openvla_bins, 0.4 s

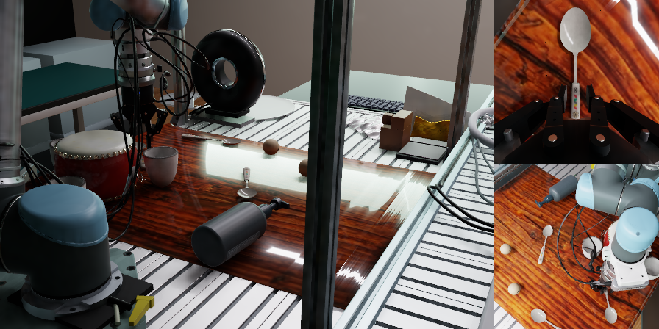R -260 -44 1411, 0 93 37, 96 -10 27, 31. Camera 507, 0 -93 -37

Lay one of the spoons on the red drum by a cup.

127 132 129 128 128 128 87
